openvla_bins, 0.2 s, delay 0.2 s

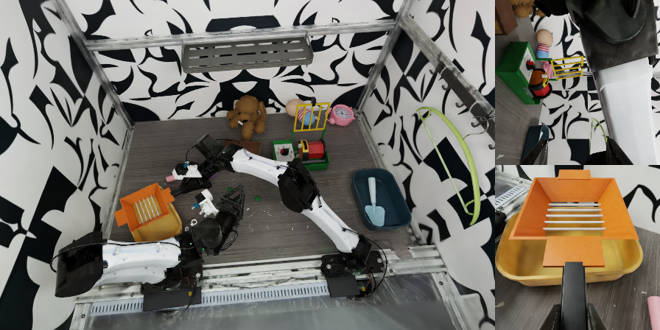R -228 84 921, -77 61 18, -48 -75 44, 20. L -21 86 790, 44 -75 50, -1 -56 -83, 45. Camera 940, -2 -56 -83

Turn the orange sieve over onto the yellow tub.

128 128 127 128 128 128 0 128 128 128 128 128 128 135
